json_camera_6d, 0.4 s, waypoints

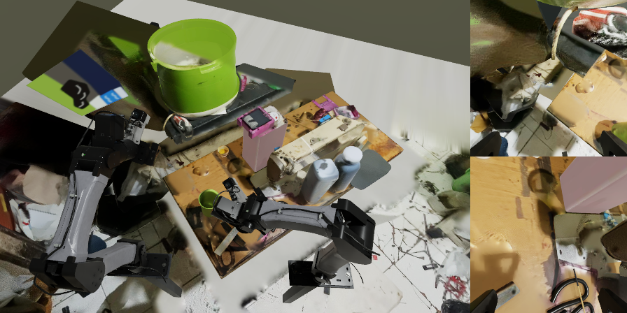R 42 150 935, 8 -20 98, 82 -55 -17, 91. L -285 -36 845, 16 -17 97, 94 31 -10, 92. Camera 993, 0 -56 -83
{"right": {"position": [0.042, 0.150, 0.935], "rotation": [-0.574, -0.810, -0.119, 0.815, -0.552, -0.174], "gripper": 0.091}, "left": {"position": [-0.285, -0.036, 0.845], "rotation": [0.288, -0.934, -0.210, 0.944, 0.314, -0.101], "gripper": 0.092}}

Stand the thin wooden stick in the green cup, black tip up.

{"right": {"position": [0.105, 0.164, 0.997], "rotation": [-0.610, -0.706, 0.360, 0.605, -0.708, -0.363], "gripper": 0.041}, "left": {"position": [-0.284, -0.034, 0.846], "rotation": [0.290, -0.935, -0.203, 0.942, 0.316, -0.110], "gripper": 0.092}}
